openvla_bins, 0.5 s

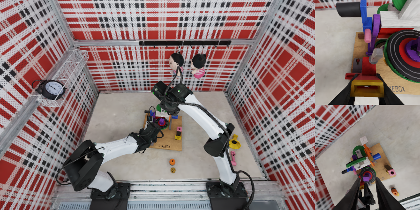R 72 17 772, 7 17 98, 83 54 -15, 36. L -46 166 868, 7 -9 99, 99 8 -7, 42. Camera 880, 0 -64 -77

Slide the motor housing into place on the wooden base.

128 128 128 128 128 128 100 128 129 128 128 128 128 0
